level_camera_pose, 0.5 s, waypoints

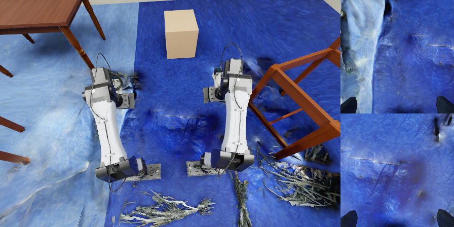R 200 582 413, -6 90 43, 100 2 8, 92. L -239 576 380, -3 90 44, 100 1 6, 92. Camera 957, -2 87 49, 100 2 0
R550646353494590543600502508092 L440644345497590544600501506092

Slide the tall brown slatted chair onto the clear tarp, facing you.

R555651358505586551600496497092 L446649349505585553600496498092
